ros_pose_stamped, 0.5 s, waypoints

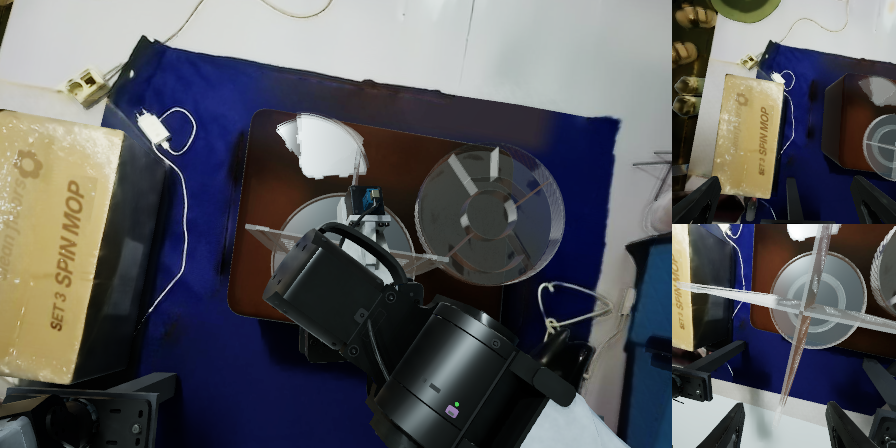R 178 -44 322, 17 24 -96, 7 -97 -23, 59. L 273 359 426, 49 1 -87, 3 -100 1, 95. Camera 174 -38 835, 16 1 -99, 5 -100 0
right_pose: {position: {x: 0.1779, y: -0.0441, z: 0.3221}, orientation: {x: -0.989, y: -0.024, z: -0.089, w: 0.120}}
right_gripper: {position: 0.0594}
left_pose: {position: {x: 0.2728, y: 0.3590, z: 0.4263}, orientation: {x: -0.968, y: -0.016, z: -0.251, w: 0.000}}
left_gripper: {position: 0.0946}

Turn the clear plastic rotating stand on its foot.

right_pose: {position: {x: 0.1750, y: -0.0369, z: 0.2783}, orientation: {x: -0.988, y: -0.019, z: -0.084, w: 0.126}}
right_gripper: {position: 0.0228}
